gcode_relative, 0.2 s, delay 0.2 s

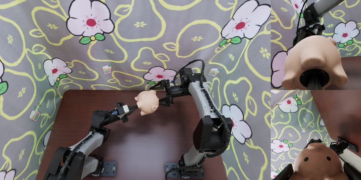R 309 -61 259, -3 94 -33, -43 -31 -85, 81. L 243 20 262, 33 -93 17, -87 -37 -33, 1. Camera -82 20 908, 55 2 -84, 2 -100 -1

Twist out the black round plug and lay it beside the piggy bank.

T1 G91 G1 X0.0 Y0.0 Z0.0 A0.1 B-0.1 C0.1 S62.8
T2 G91 G1 X0.0 Y0.1 Z0.3 A-1.0 B2.9 C-0.6 S0.0
